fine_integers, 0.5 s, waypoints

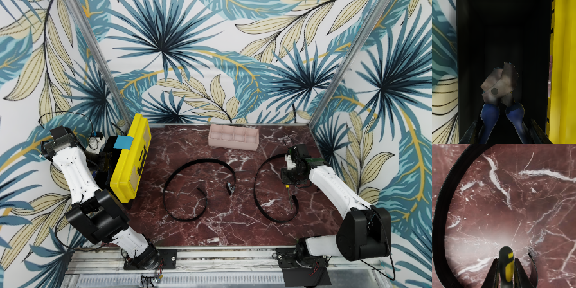R 299 -285 107, 28 -3 -96, -6 -100 1, 15. L 307 504 223, 38 1 -93, 0 -100 -1, 51. Camera -103 68 891, 61 -3 -79, -1 -100 2
29913,-28533,10710,30909,-950,4500,1518,30709,50439,22278,-30745,10,-6001,5092

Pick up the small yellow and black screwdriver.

29887,-28536,10701,30910,-949,4491,872,31791,50469,13310,-31769,-192,-4460,4490
